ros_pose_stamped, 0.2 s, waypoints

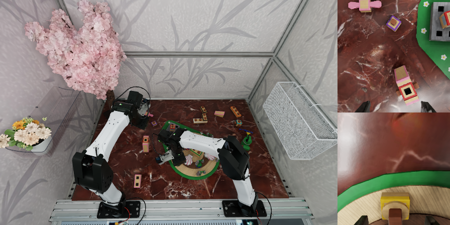R 231 17 42, 0 -2 -100, 95 32 -1, 57. L 370 205 201, 40 -13 -91, -41 -91 -5, 49. Camera -128 68 882, 64 -1 -77, -1 -100 0
right_pose: {position: {x: 0.2312, y: 0.0174, z: 0.0415}, orientation: {x: 0.585, y: 0.811, z: -0.009, w: 0.007}}
right_gripper: {position: 0.0574}
left_pose: {position: {x: 0.3701, y: 0.2046, z: 0.2009}, orientation: {x: 0.954, y: -0.208, z: 0.214, w: 0.022}}
left_gripper: {position: 0.0491}

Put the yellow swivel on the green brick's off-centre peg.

right_pose: {position: {x: 0.2293, y: 0.0155, z: 0.0388}, orientation: {x: 0.584, y: 0.812, z: -0.007, w: 0.004}}
right_gripper: {position: 0.0578}
left_pose: {position: {x: 0.3725, y: 0.2016, z: 0.1999}, orientation: {x: 0.953, y: -0.212, z: 0.216, w: 0.026}}
left_gripper: {position: 0.0505}
